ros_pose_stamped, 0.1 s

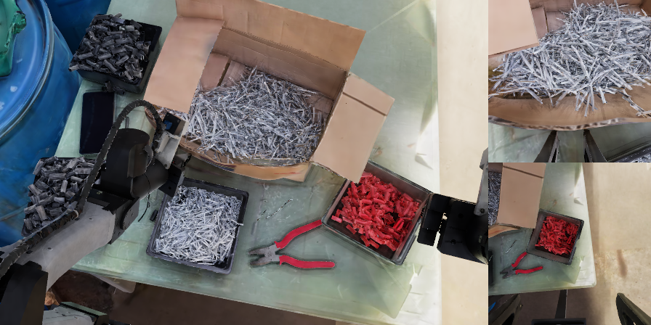R 273 -276 316, 45 0 -89, -1 -100 0, 93. L 366 175 86, 73 -24 -64, -31 -95 1, 27. Camera 51 -32 896, 37 9 -92, 24 -97 0
right_pose: {position: {x: 0.2732, y: -0.2757, z: 0.3157}, orientation: {x: 0.973, y: -0.005, z: 0.231, w: 0.001}}
right_gripper: {position: 0.0932}
left_pose: {position: {x: 0.3660, y: 0.1751, z: 0.0861}, orientation: {x: 0.894, y: -0.141, z: 0.419, w: 0.070}}
left_gripper: {position: 0.0266}

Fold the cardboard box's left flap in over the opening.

left_pose: {position: {x: 0.3666, y: 0.1730, z: 0.0902}, orientation: {x: 0.889, y: -0.147, z: 0.427, w: 0.074}}
left_gripper: {position: 0.0260}
